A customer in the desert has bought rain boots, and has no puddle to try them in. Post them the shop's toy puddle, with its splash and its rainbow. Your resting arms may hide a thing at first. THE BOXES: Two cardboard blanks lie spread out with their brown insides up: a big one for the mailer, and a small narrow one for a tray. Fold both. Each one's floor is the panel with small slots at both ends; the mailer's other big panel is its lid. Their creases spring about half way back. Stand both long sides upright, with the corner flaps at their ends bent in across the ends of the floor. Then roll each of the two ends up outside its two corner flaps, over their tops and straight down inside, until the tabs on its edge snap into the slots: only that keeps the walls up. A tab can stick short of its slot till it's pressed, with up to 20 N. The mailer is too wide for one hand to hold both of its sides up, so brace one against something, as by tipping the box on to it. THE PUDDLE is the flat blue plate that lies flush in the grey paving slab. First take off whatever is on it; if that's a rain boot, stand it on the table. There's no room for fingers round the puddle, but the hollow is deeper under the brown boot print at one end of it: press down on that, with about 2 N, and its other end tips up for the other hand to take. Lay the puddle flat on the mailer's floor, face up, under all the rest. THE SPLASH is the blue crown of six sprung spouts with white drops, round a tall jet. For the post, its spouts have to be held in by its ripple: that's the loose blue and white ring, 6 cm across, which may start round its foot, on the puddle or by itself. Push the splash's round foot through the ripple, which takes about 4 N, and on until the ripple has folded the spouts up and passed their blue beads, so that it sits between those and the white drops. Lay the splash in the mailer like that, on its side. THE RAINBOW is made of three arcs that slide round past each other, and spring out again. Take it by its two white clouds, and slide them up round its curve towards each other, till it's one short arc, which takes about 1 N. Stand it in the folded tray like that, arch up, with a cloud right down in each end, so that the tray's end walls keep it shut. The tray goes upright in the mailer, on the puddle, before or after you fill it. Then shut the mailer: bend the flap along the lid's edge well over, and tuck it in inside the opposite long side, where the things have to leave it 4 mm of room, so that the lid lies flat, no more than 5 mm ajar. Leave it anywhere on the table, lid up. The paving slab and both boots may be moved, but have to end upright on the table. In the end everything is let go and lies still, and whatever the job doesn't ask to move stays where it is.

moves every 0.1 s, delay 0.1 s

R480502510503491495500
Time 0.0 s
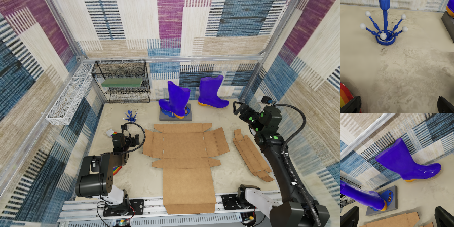C551 R594634378484527595580560497093 L436706372503550587600491502093

R460505520506482490500
R445503528509474485500
R440498530512470482500
R440493530515469481500
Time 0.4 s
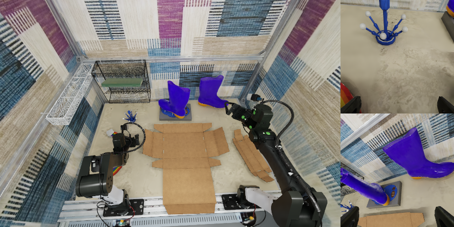C551 R580641385468529590585552513093 L436706372503550587600491502093

R440485529519469482500
R438482529521468482500
R438485528520467482500
R438489527520467482500
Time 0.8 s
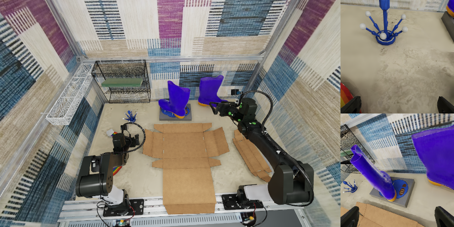C551 R561642395446527579582535545093 L436706372503550587600491502093

R438494525519466482500
R443497520517469484500
R449498517515472485500
R463502510511478488500
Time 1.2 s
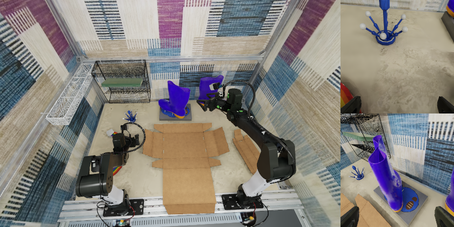C551 R544643403430526566571517569093 L436706372503550587600491502093

R473506506508482491500
R485506501504488494500
R490504498502492497500
R493500497501495499500
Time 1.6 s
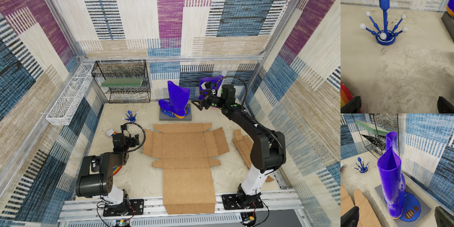C551 R537645405423529556560505580093 L436706372503550587600491502093

R494497497501496500500
R494497498501496500500
R494497498501497500500
R495497498501497500500
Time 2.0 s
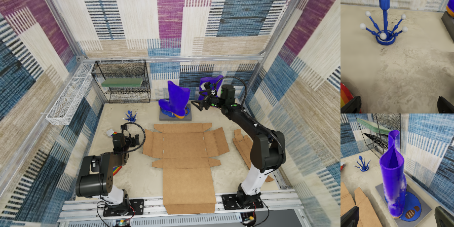C551 R537645405422528556559505581093 L436706372503550587600491502093

R495497499
R495497499
R495497499
R495497499
R495497499
R495497499
R496499499
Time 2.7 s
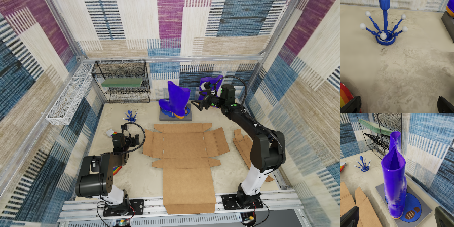C551 R536644405421528555558504581093 L436706372503550587600491502093

R498501499
hold
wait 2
R489499509
R479497517
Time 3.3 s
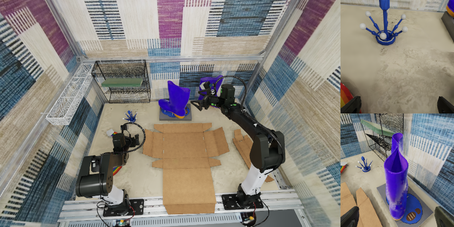C551 R535644405420528554557504582093 L436706372503550587600491502093

R471500522
R470506521
R476510520497503500500
R481509519497504500500
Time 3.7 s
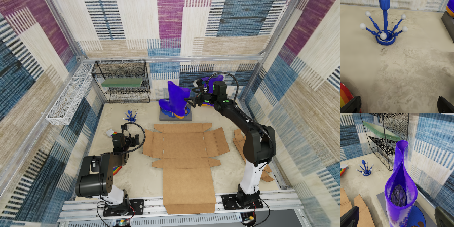C551 R524644410418527551554502584093 L436706372503550587600491502093

R491505515498505500500
R493503513498505500500
R493503512499504501500
R493502511499504501500
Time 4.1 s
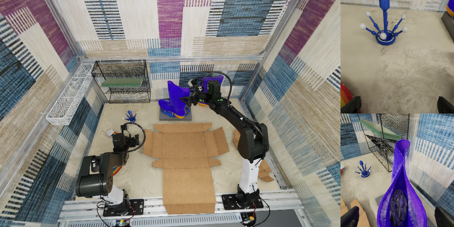C551 R519646414419528552555502584093 L436706372503550587600491502093

R493505510498503501500
R494503510499504501500
R494501510499504501500
R495501509499504501500
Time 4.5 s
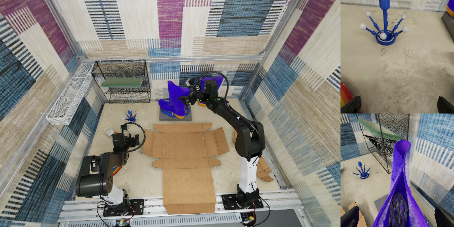C551 R517647416419528552555503584093 L436706372503550587600491502093

R496501508499503501500
R499503506499503500500
R501505503499503500500
R501504503499503500460
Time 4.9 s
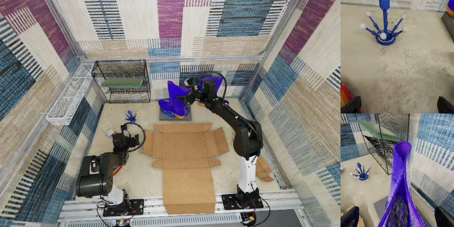C551 R515647416419528552555503584093 L436706372503550587600491502093

R501504502499503500460
R501504502499503501460
R502504502499503501460
R502504503499503501460
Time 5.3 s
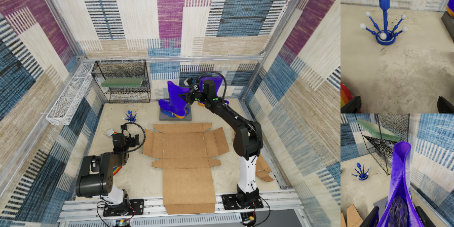C551 R515647416419528552555503583044 L436706372503550587600491502093

R502504502499503501460
R502504502499503501460
R502504502499503500460
R502504502
R502504502
R502504502
R502504502
R502504502
R502504501
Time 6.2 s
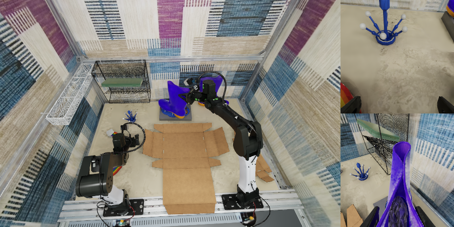C551 R515647417420528553555503583043 L436706372503550587600491502093

R501504501
R501504501
R501504501
R502504501
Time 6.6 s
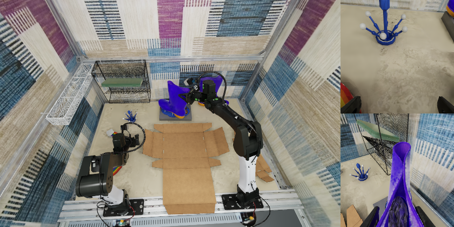C551 R515647417420527553556503583043 L436706372503550587600491502093

R501504501
R501504501
R501504501
R502492501499501501490
R502480501
R502473500500501502490
R502466499
R504462499502501504490
R503457498504500504490
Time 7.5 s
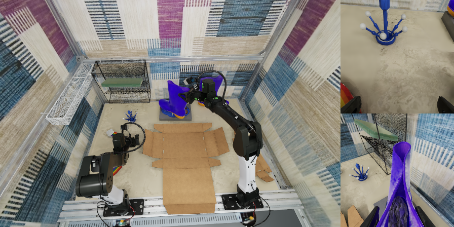C551 R515646417421530554558505581043 L436706372503550587600491502093

R503453499506499505490
R502449498507498505490
R501452500508498506490
R500454501510498507490
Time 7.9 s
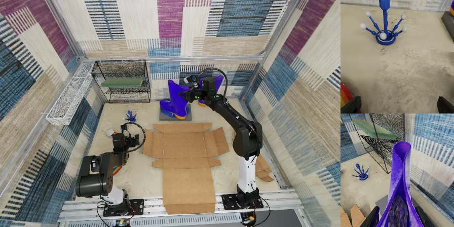C551 R515645417423533554559508580043 L436706372503550587600491502093

R500455500511497507490
R500455500511497507490
R499456500512497506490
R499455500512497506490
R500455500512497506490
R500455500512497506490
R500455500512497506490
R500455500512497506490
R499455500512497506490
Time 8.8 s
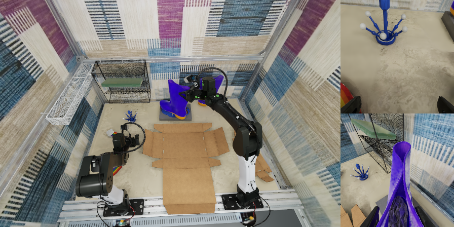C551 R515645417423534554559509580043 L436706372503550587600491502093

R499456499512497506490
R498458498512497506490
R497460498512496506490
R497460498512496506490
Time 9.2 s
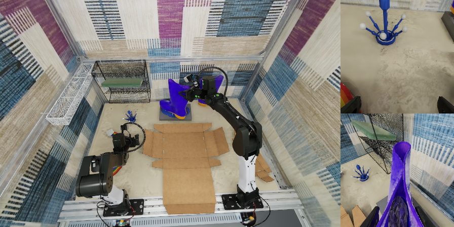C551 R515644418423533554560510580043 L436706372503550587600491502093

R498460498512496505490
R498460498513496505490
R498461499513497505490
R498461499513497505490
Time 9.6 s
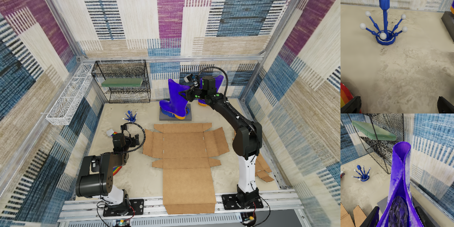C551 R515644417422533553559511580043 L436706372503550587600491502093

R498461499513497505490
R498461499513497505490
R498461499513497505490
R498461499513497505490
R498461499513497505490
R498464499512497505490
R499469500511498504490
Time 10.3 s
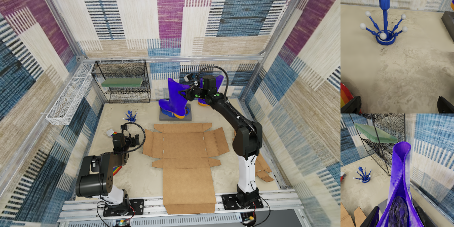C551 R515640417421530553557509581043 L436706372503550587600491502093

R501476500509499503490
R502479500507500502490
R502480500507500502490
R502480500507500502490
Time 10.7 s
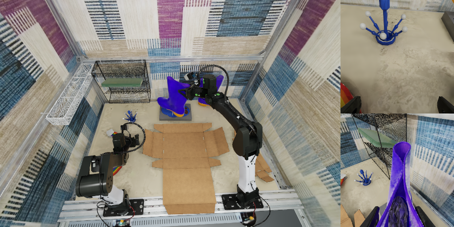C551 R514639417420528552557508582043 L436706372503550587600491502093

R502480500507500502490
R502480500507500502490
R502480500507500502490
R502481500507500502490
R501483500506500501490
R501485499505500501490
R500488498503500501490
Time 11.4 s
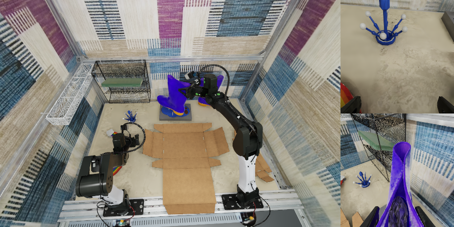C551 R515637417419526553557507582043 L436706372503550587600491502093

R500491498
R501492498
R501492498
R501492498
R501492498
R513486491502502500490
R525481484502504500490
R534477478502506499490
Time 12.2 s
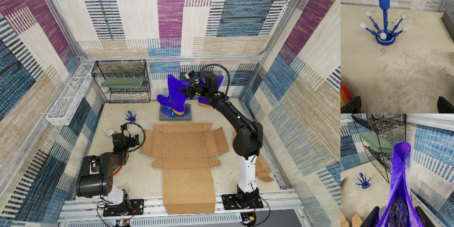C551 R517635417420525554557506582043 L436706372503550587600491502093

R540480473502507499490
R539488471501508499490
R529500477500506498490
R528509480498508498490
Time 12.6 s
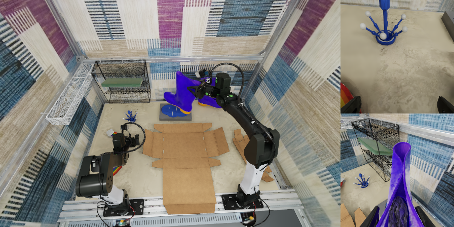C551 R530626407423522560562504578043 L436706372503550587600491502093

R530514483498510498490
R527517485497510498490
R533512485498513498490
R536507484499516499490
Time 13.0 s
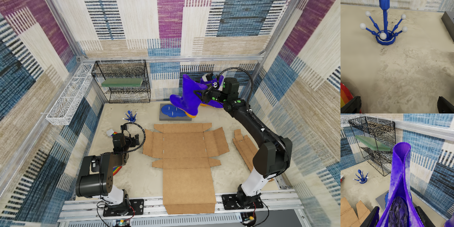C551 R537628402428524565568504574043 L436706372503550587600491502093

R532506486499515499490
R534505485499517499490
R537506485499518500490
R533512488498517500490
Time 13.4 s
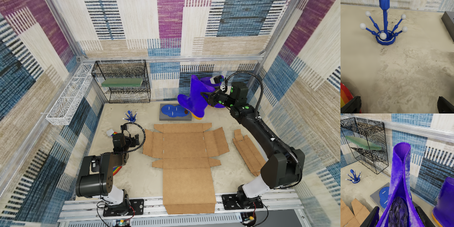C551 R546626396436523573575503566043 L436706372503550587600491502093

R536515487497518500490
R538515487497519499490
R534517489497517499490
R539515490497520499490
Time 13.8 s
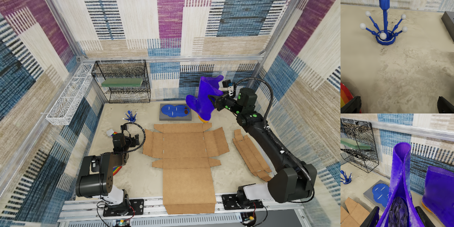C551 R555626390446522581584503554043 L436706372503550587600491502093

R542516491497522500490
R537518493496520500490
R542519495495522500490
R546518498495525500490
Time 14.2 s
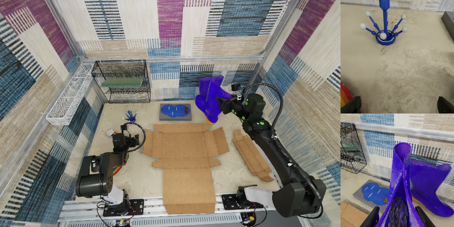C551 R567625386462521590592503539043 L436706372503550587600491502093

R537520500495521500490
R541521499495523499490
R546522498495525499490
R552523498494528500490
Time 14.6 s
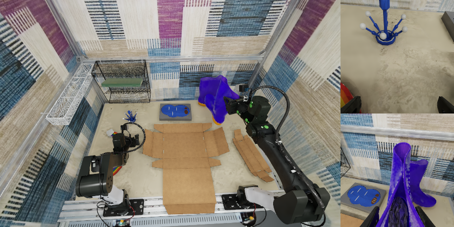C551 R575624385476520595597503524043 L436706372503550587600491502093

R557522499495531500490
R557521509495533500490
R556521517495533500490
R542521517495525500490
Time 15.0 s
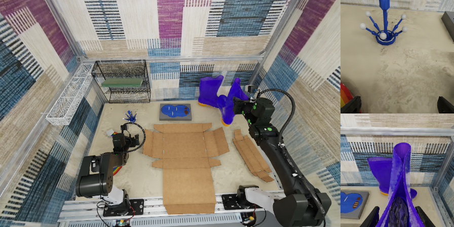C551 R590626385502522598600503497043 L436706372503550587600491502093

R541521523496525500490
R543515524499527500490
R545511529501529500490
R548510532503531499490
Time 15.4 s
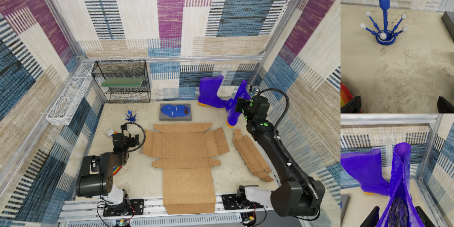C551 R599633393521528594597503478043 L436706372503550587600491502093

R542512532503528499490
R535515531503525499490
R525519527503520499490
R519521524502517499490
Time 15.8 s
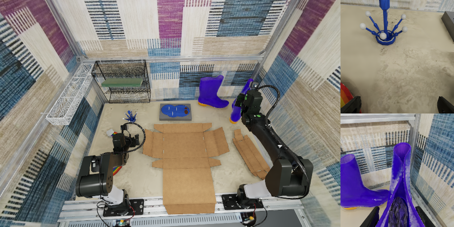C551 R607636402537527589592502461043 L436706372503550587600491502093

R515525518501514499490
R513527514501512499490
R510528509501510499490
R508529505501509499490
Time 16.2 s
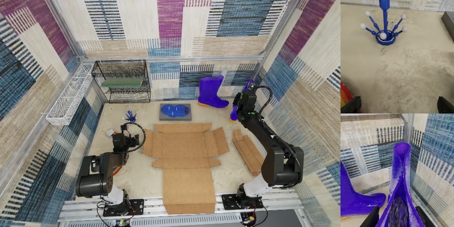C551 R610642408543526586589503455043 L436706372503550587600491502093

R507529501499509499490
R507534499497508499490
R507537498495508499490
R507537498495507499490
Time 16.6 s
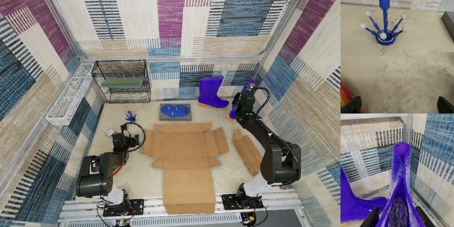C551 R610643409544523587588505454043 L436706372503550587600491502093

R507537498494507499490
R506536498495507499490
R505535497495507499490
R505535497495507499490
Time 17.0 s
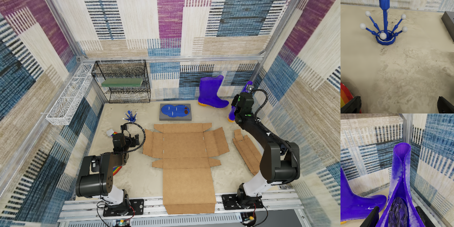C551 R610647410544524586588505453043 L436706372503550587600491502093

R505535497495507499490
R505533497495507499490
R506530496495507499490
R506528496495507498490
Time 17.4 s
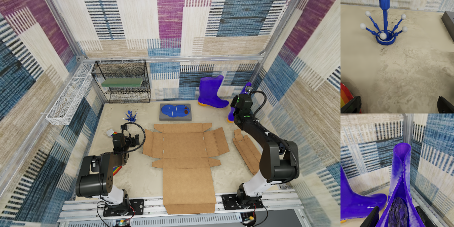C551 R610649410544524586588506453043 L436706372503550587600491502093

R506527496495507498490
R506527496495507498490
R506527496494507498490
R507528496494507498490
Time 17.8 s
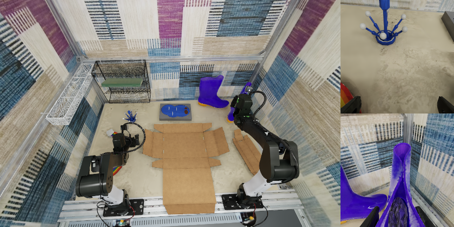C551 R609649410544523587588506453043 L436706372503550587600491502093

R507528496494507498490
R506528496494507498490
R507528496494507498490
R507528496494507498490
R506528496494507498490
R506528496494507498490
R500500500500500500490
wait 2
R502501499
R504501498500504499490
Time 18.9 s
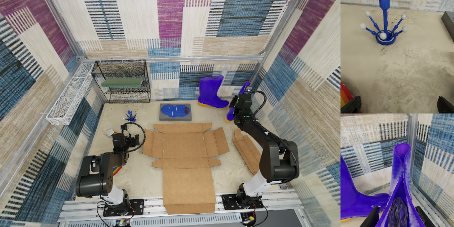C551 R608649411541524588590507457043 L436706372503550587600491502093

R505500497500504499490
R505501497500504499490
R505500498500503499490
R502500499500501500490
R501500500
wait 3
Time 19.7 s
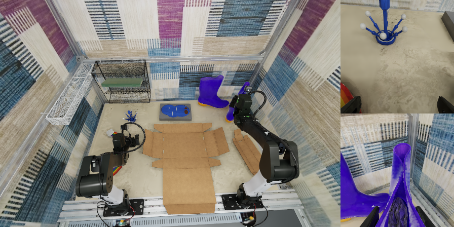C551 R608649411540524588590507457043 L436706372503550587600491502093

R502500499
R502500499
R502500499
R502500499
R502500499
R503500499
R503500499
R502500499
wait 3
R505504497499503499490
R508508495497506498490
R509511494496508498490
